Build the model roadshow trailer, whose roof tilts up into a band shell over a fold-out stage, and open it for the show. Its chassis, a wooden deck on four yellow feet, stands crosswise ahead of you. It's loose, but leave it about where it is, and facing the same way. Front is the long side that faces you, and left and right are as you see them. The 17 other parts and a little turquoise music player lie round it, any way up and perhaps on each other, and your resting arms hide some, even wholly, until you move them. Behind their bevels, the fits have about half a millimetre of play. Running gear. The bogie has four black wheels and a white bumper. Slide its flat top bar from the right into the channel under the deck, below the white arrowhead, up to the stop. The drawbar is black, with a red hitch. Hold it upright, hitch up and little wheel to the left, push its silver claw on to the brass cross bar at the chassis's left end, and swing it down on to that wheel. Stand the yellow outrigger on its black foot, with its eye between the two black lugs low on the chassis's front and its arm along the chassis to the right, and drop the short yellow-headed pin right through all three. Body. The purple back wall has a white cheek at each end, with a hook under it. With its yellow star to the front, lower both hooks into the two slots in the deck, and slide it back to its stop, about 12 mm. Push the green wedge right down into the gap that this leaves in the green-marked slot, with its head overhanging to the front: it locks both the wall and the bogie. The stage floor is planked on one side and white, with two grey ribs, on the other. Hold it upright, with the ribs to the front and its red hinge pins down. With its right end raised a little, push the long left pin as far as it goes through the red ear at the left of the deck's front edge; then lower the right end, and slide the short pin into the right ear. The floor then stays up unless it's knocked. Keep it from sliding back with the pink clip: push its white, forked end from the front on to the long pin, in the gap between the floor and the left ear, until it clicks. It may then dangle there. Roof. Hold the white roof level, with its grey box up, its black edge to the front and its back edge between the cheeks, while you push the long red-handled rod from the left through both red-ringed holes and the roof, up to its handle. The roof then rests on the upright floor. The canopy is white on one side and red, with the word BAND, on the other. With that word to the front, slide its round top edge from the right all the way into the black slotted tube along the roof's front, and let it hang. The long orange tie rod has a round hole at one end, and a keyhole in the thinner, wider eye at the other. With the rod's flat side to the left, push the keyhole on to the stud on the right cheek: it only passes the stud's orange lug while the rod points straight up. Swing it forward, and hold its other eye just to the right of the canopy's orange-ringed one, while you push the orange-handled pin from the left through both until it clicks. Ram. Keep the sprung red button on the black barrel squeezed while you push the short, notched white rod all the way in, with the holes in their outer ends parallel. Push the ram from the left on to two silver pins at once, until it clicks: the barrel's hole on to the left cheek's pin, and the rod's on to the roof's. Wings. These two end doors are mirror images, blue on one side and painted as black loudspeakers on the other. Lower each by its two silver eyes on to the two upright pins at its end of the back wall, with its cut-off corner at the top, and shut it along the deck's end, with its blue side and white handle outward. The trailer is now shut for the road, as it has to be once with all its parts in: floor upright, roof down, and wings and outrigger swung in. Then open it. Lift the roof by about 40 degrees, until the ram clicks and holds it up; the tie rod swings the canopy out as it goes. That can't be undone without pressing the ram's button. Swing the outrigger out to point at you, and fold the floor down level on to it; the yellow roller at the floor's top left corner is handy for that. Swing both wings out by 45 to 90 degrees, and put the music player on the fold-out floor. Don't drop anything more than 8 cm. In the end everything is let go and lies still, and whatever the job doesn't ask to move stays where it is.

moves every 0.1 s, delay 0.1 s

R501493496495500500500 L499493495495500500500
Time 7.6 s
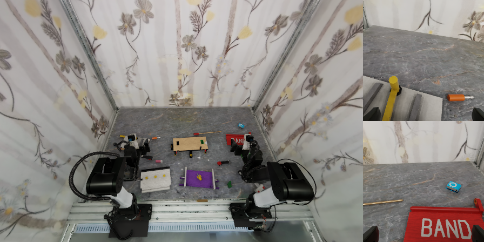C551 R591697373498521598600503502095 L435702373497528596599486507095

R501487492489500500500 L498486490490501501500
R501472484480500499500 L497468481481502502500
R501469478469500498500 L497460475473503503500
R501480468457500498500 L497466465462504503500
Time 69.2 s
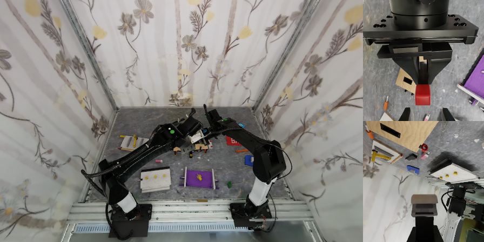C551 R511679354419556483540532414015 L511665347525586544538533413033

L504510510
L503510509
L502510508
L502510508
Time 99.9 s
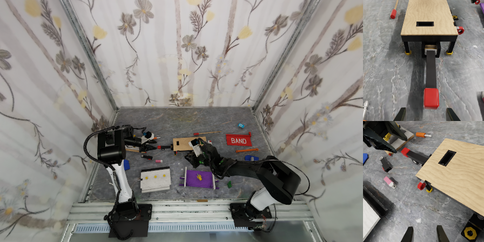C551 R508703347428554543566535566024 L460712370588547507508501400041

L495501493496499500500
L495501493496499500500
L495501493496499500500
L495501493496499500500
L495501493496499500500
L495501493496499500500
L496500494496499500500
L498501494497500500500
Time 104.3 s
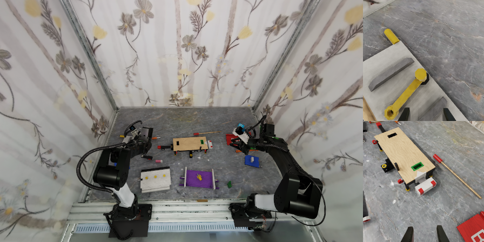C551 R571683358431560541550498587024 L428710380453565559573492568034

R495493497500498504500 L492484507508494502500
R495493497500498504500 L493484507508494502500
R495493497500498504500 L493484507508494502500
R495493497500498504500 L493484507508495502500
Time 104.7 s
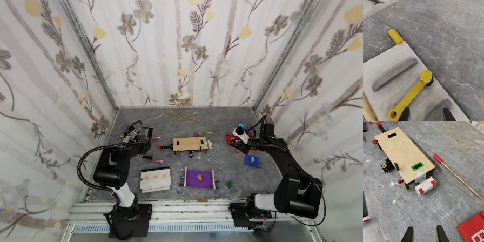C551 R571683358431559541550498587024 L428710380452565559572491568034

R496493497500498504500 L493485507507495503500
R497494498500499503500 L493485507507495503500
R498496498 L493485507507495503500
R499497499 L493485507507495503500
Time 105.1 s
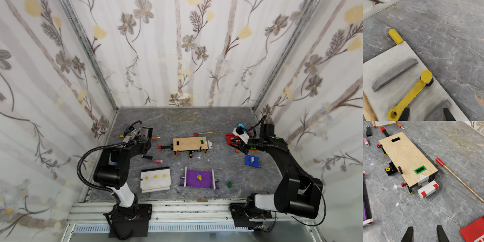C551 R570682358429557540549499587024 L428710380452565559572491569034

R500498499 L493485507507495503500
R500498499 L495487506507496502500
R500498499 L496490505506497501500
R500498499 L498493504504498500500
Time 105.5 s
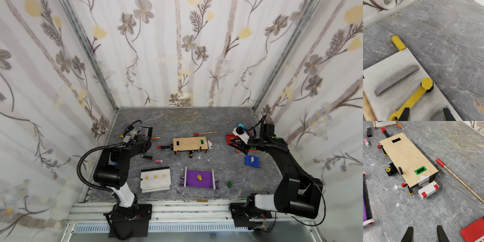C551 R570682358428557540549500587024 L426707381448562560570490571034

R500498499 L499495503503499500500
R500498499 L500496502
R500498499 L500496502
L500496502
L500496502
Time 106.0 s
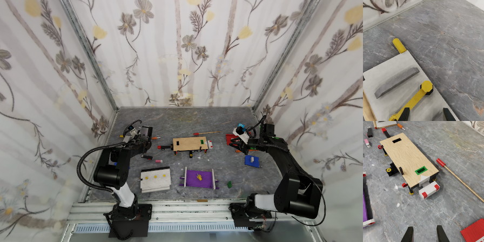C551 R570682358428557540549500587024 L426707381448561560570490571034

L500497502
L500496502
L500497502
L500497501
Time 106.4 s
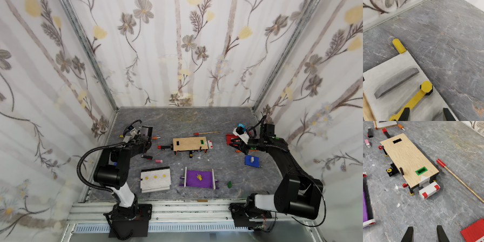C551 R570682357428557540548500587024 L426707381448561560570490571034

L500497501
L500497501
L497501505
L494504508
L492508511
L492510512
L495508513
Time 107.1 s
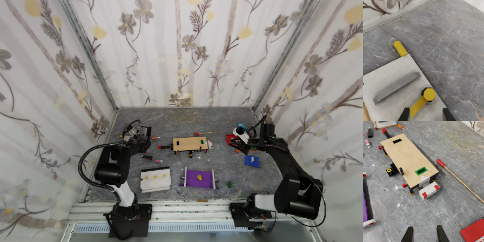C551 R570682357428557540548500587024 L423709383446560559568489573034

L498505511501503499500
L500504511501503499500
L501504510500504499500
L500506510500504499500
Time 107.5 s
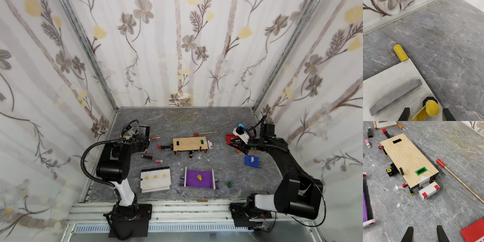C551 R570682357428557540548500587024 L421710385445559559567489573034

L501506508500504499500
L501506507500504499500
L503506507499504498500
L503505506499504498500
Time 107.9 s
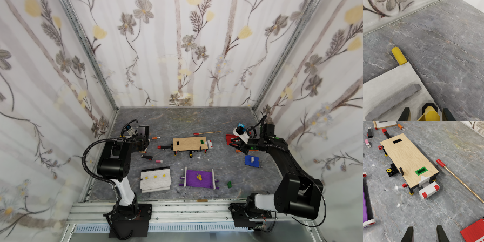C551 R570682357428557540548500587024 L420711387445559560567488573034

L504504505499504498500
L505503504499504499500
L505503503499504499500
L505503503499504499500
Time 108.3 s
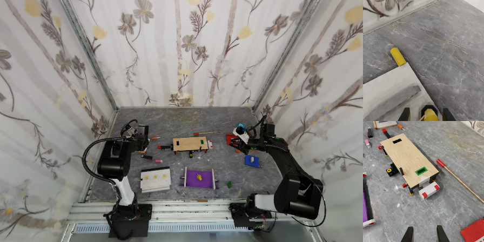C551 R570682357428557540548500587024 L420711387446559560567488573034

L505503503499503499500
L505504503499503499500
L505504503499503499500
L505504503499503499500
L505503503499503499500
L505503503499503499500
L505503503499503499500
L505503502499503499500
L505503502499503499500
L504503502499503499500
L504503502499503499500
L504503502499503499500
L504503502499503499500
L504503502499503499500
L504502501
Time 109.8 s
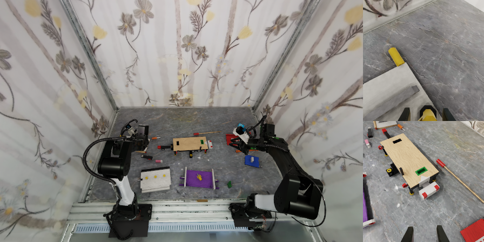C551 R570682357428557540548500587024 L420712388446559560568488572034

L503501501
hold
hold
hold
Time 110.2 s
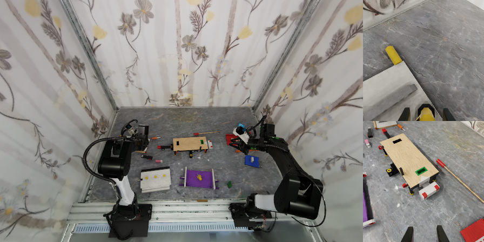C551 R570682357428557540548500587024 L421712388448560560569488571034

L500500500500500500485
L500500500501500500485
L500500500500500500491
hold
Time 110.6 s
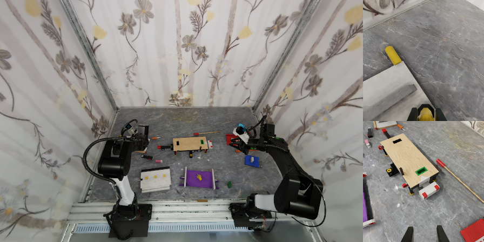C551 R570682357428557540548500587024 L421712388448560561569488571019

hold
hold
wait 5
L500501499500500500488
L500501499500500500488
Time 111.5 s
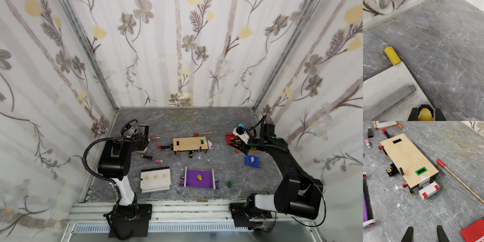C551 R570682357428557540548500587024 L421712388448560561569488571013

L500501499500500500493
L500501499500500500494
L500501499500500500494
L500498499
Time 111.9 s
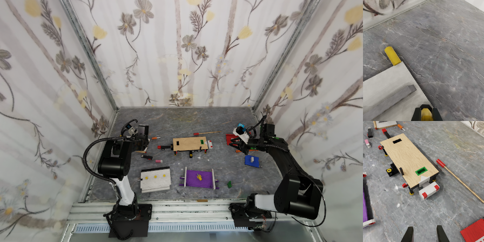C551 R570682357428557540548500587024 L421712388448560561569488571013

L500496499
L500486499
L500476499
L500470499
L501465500
L501471500
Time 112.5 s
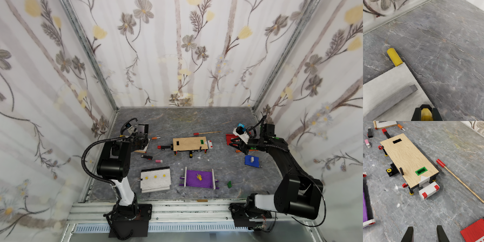C551 R570682357428557540548500587024 L421709388448561560569490571013

L501481499
L501488498
L501489499
L501487501
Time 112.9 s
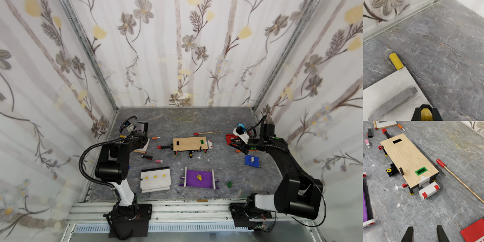C551 R570682357428557540548500587024 L420706388447561559569490572013

L501487501503500499490
L501487502503500499490
L501488502503500499490
L501488503503500499490
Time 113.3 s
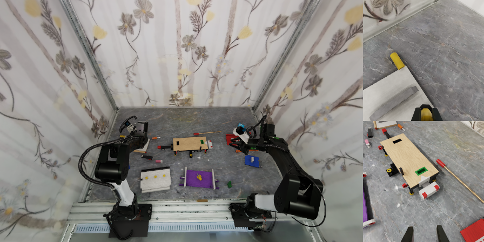C551 R570681357428557540548500587024 L420706387448562559569490571013

L501488503503500500490
L501488503504500500490
L501488502504500500490
L501488502504500500490
L501488502504500500490
L501488502504500500490
L501489502503500500490
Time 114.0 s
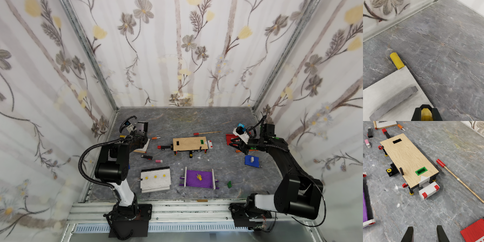C551 R570681357428557540548500587024 L421705388448561559569490571013

L501490502
L501494502
L500497502
L500497501
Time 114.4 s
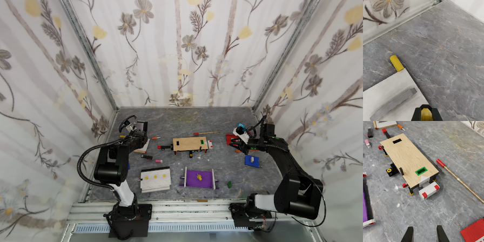C551 R570681357428557540548500587024 L421703388448560560569489571013

L501497502
L501497502
L501497502
L501497502
L501497502
L510476497501503500490
L519456492500507500490
L535442483499513501490
L546441477498518502490
L555457469494522503490
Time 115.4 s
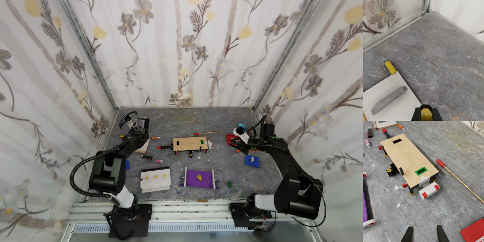C551 R570681357428557540548500587024 L431684386455556570577484562013

L559473465490525504490
L562484464488526505490
L564487464489527506490
L567492464490528506490
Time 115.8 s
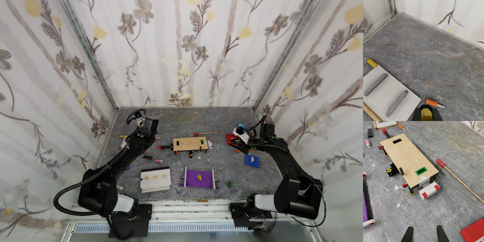C551 R570681357428557540548500587024 L453673376474558577592489539013

L568497464491529506490
L568505464492529506490
L569510466492529506490
L569517468493529505490
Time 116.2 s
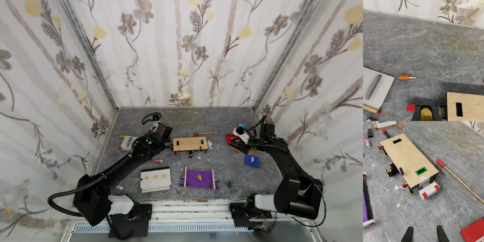C551 R570681357428557540548500587024 L474671366494561579599494511013

L569522470494529505490
L569532473495528505490
L570541476495528505490
L569550479495527504490
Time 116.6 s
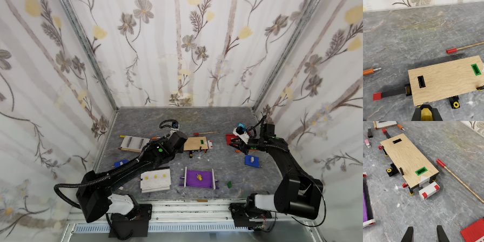C551 R570681357428557540548500587024 L500676355519565574597498477013

L567556480495527504490
L565561483496526503490
L564562485497526502490
L557563491498523501490
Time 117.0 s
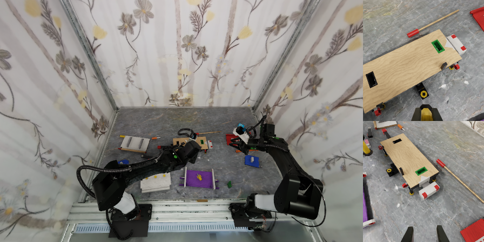C551 R570681357428557540548500587024 L519693349534570563588501452013

L551562496498521500490
L536552502499515499490
L525542506500511498490
L515527507501507498490
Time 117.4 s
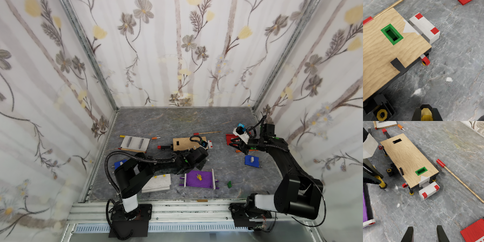C551 R570681357428557540548500587024 L532709348542572555578502438013

L508520507500505498490
L502516505
L499515504
L498515502
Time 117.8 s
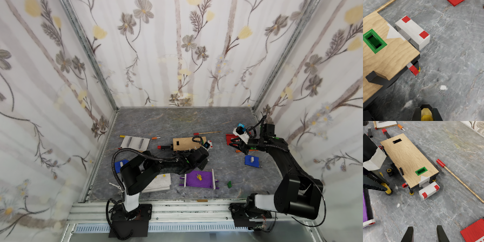C551 R570681357428557540548500587024 L535710350546570554576500435013

L498516500
L497517500
L496517500
L496517500
L496517500
L496517500
L496517500
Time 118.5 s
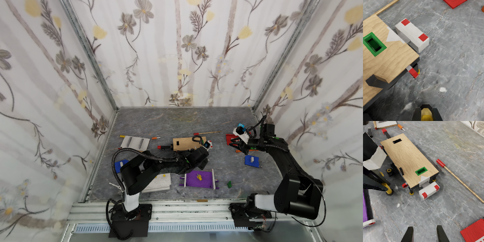C551 R570681357428557540548500587024 L535711350547570554576500435013

L496515500
L496510499
L498504499
hold
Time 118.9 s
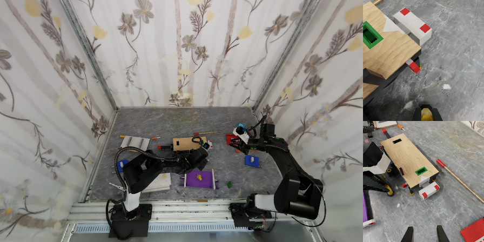C551 R570681357428557540548500587024 L534714350546572553576500435013

hold
hold
hold
hold
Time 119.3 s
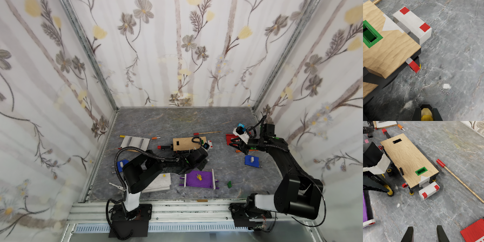C551 R570681357428557540548500587024 L534714350546572553576500434013

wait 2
L500500501
L500500502
L499500504501499500490
L498501505
L499501505
L498502505
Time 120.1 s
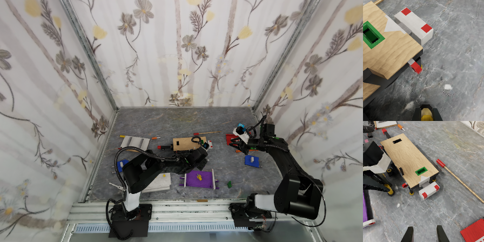C551 R570681357428557540548500587024 L534714350546571553576500435013

L499502504
L499502503
L500502501
hold
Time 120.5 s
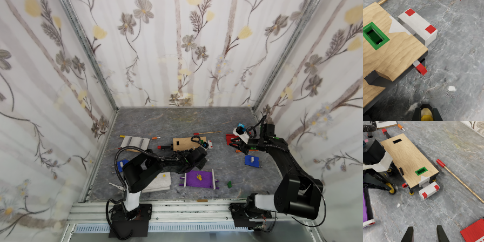C551 R570681357428557540548500587024 L533714351546571554576500435013

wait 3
L500501501
L500501502
L501500503
L501500503
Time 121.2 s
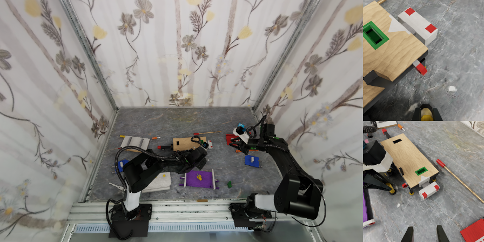C551 R570681357428557540548500587024 L533715352545571554576501435013

L500500503
L500500502
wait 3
L501500502
L501500503
L501500504
L500500506
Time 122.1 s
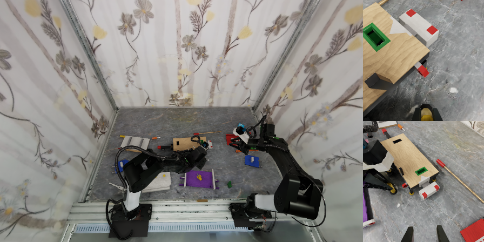C551 R570681357428557540548500587024 L533715352546571554576500435013

L500500506
L500500507500499501490
L500500506
L500500507
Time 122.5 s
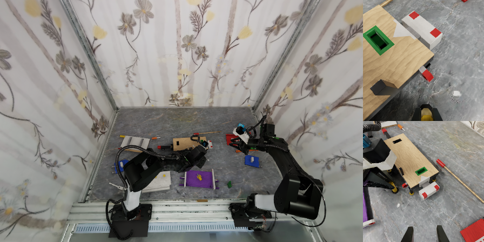C551 R570681357428557540548500587024 L533715354546571554576500435013

L500500508
L500500500500500500490
hold
hold
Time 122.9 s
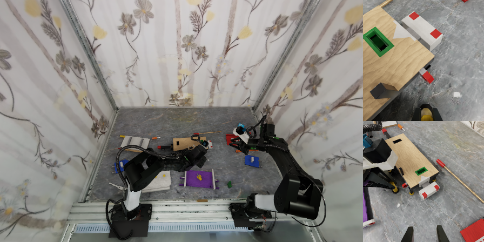C551 R570681357428557540548500587024 L533715354545571554576500435013

hold
L500500500
L500500501
L500500503
L499500504
L499500506
L500500507
L500501507
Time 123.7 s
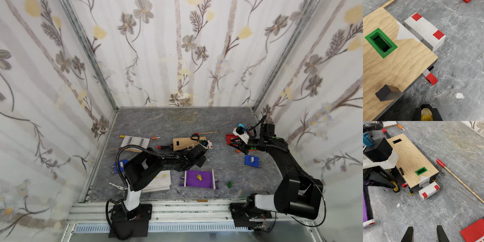C551 R570681357428557540548500587024 L533715355545571554576501435013

L501501506500499500490
L501501506
L501501506
L501501505
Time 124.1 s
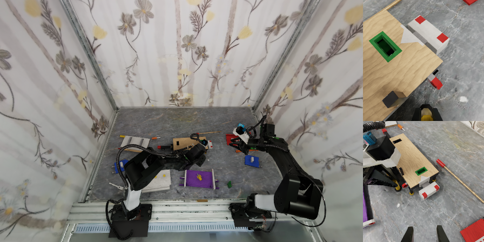C551 R570681357428557540548500587024 L533715356545570555577501436013

L501501503
L501501502
hold
L500501502
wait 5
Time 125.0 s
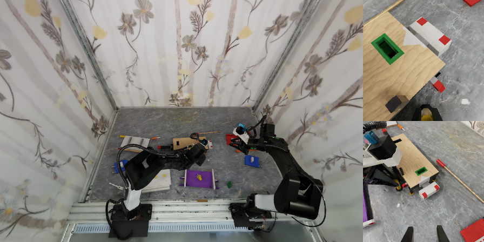C551 R570681357428557540548500587024 L533715357545570555577501436013

hold
hold
hold
hold
